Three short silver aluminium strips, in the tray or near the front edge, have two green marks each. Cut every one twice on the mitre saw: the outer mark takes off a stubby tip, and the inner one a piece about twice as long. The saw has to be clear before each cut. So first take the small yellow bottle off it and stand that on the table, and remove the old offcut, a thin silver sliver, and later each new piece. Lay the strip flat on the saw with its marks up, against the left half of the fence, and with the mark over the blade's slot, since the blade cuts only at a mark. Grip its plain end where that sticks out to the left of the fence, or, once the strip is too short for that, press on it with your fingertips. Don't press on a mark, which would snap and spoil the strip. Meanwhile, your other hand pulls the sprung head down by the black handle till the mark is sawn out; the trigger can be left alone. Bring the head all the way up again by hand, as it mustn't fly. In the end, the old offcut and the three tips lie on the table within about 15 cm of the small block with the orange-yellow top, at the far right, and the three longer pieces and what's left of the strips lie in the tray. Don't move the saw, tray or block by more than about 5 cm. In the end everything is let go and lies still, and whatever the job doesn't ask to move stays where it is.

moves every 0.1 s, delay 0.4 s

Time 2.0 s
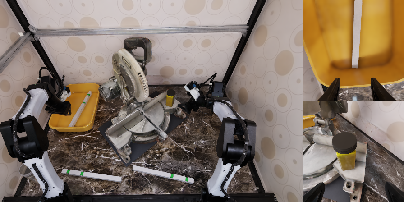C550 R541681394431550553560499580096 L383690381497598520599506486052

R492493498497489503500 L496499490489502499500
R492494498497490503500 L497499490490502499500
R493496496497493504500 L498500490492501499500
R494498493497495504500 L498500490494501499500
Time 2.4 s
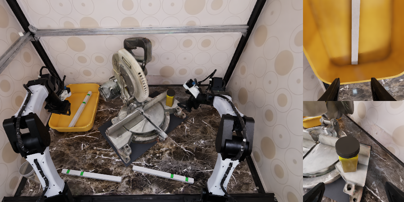C550 R540679396427550546553499585096 L383689381499599512599503484052

R495498494497496504500 L498500491495501499500
R495498496498497504500 L498500494496500500500
R496497497499497504500 L498499495497500500500
R496497498499497504500 L499500496
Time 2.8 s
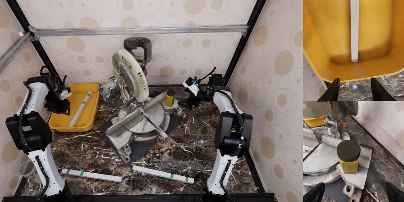C550 R540678396424551541547500588096 L382689381501600507598501482052

R497498499499498503500 L499500497
R498498499
hold
hold
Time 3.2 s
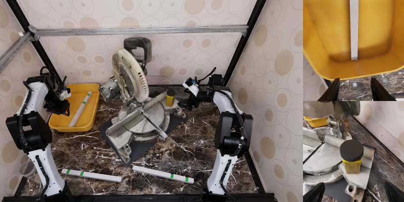C550 R539678395423550539546501589096 L382689379501600504598500482052

hold
hold
hold
L500515500
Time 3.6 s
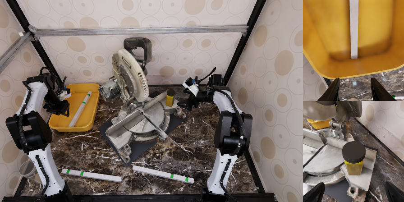C550 R538677395421549537544503590096 L382689379501600503598500482052

L500530501
L500537500
R489507506 L499538503
R478514511 L498536507504500501500
R475519514 L497534508504500501500
